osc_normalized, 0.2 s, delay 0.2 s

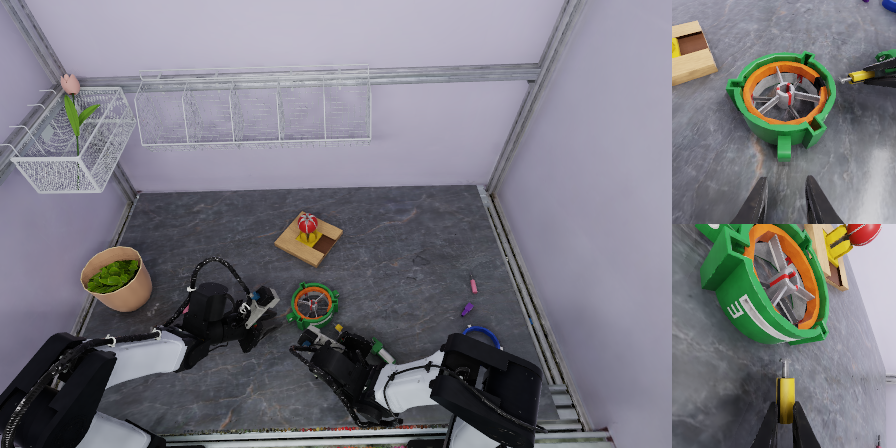R 252 -82 35, 84 9 -53, 50 -49 71, 12. L 284 80 52, 40 -72 -57, -87 -48 0, 29. Camera -106 -60 888, 63 -1 -78, -2 -100 -1

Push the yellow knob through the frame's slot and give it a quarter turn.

[0.004, -0.001, 0.004, 0.001, -0.006, -0.002, 1.00, 0.000, 0.000, 0.000, 0.000, 0.000, 0.000, 0.38]
